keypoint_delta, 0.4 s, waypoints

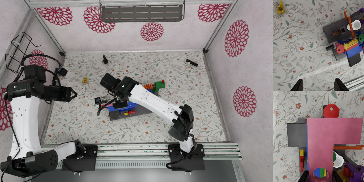R -117 704 279, -29 95 13, -21 -19 96, 28. L -335 636 294, 29 89 35, 95 -22 -22, 44. Camera 905, -1 90 44, 100 2 0

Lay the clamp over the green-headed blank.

R517528490486490544499498490 L501501499505498499497500501
